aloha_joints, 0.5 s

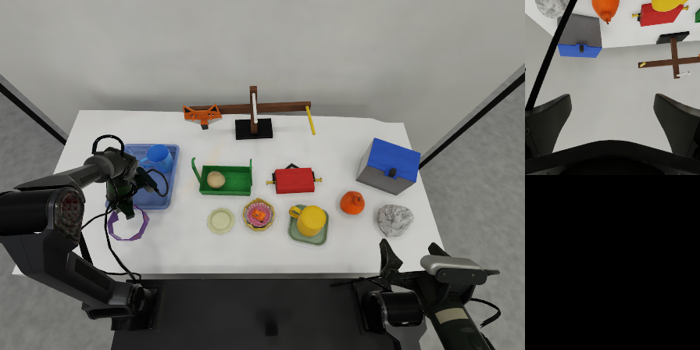R joints -4 1 -30 -3 60 5, 109 -310 322, 89 0 -45, 4 100 7, 99. L joints 4 104 -53 30 56 37, 249 422 126, -19 40 -90, 79 60 10, 3. Camera -4 5 859, 46 -1 -89, 2 -100 2
[0.069, 1.807, -0.926, 0.531, 0.984, 0.640, 0.03, -0.066, 0.020, -0.516, -0.051, 1.049, 0.083, 1.00]

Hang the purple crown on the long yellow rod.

[-0.127, 1.507, -0.998, 0.194, 1.091, 0.496, 0.00, -0.066, 0.020, -0.516, -0.051, 1.049, 0.083, 1.00]
